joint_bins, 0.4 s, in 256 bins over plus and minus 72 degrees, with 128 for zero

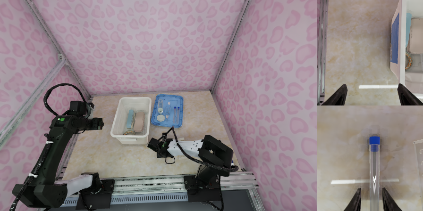R joints 59 88 43 -35 17 58, 180 -102 23, 33 0 -94, -1 -100 -1, 33. L joints -2 68 75 -68 -1 -3, 278 294 243, 48 0 -88, 0 -100 0, 79. Camera -136 -77 896, 63 0 -77, -4 -100 -3

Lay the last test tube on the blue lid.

128 128 128 128 128 128 90 128 128 128 128 128 128 209
